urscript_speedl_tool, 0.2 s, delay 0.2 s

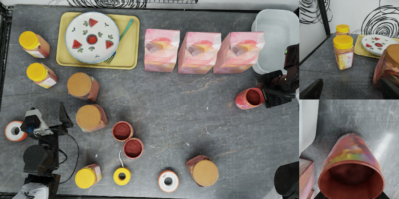R 393 784 143, -2 100 2, 26 2 -96, 56. L -318 757 86, -19 23 96, 98 -3 20, 90. Camera 865, 1 99 15, 100 -1 0

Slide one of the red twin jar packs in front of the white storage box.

speedl(in_tool([0.026, -0.012, 0.002, -0.02, 0.01, 0.25]), a=5) # right
rq_move(98) # right
speedl(in_tool([0.000, 0.000, 0.000, 0.00, 0.00, 0.00]), a=5) # left
rq_move(0) # left
